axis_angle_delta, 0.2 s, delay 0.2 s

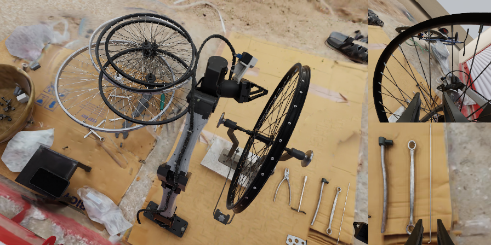R 349 -504 104, 46 1 -89, 0 -100 -1, 20. L 495 93 476, 47 -88 -11, -61 -41 68, 32. Camera 52 143 1040, 36 19 -91, 47 -88 0

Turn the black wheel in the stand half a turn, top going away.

right rotation: -0.77 -0.60 0.22 0.1; gripper: 2.0
left position: -0.3 0.2 0.6; rotation: 0.16 -0.96 0.23 0.9; gripper: 3.2
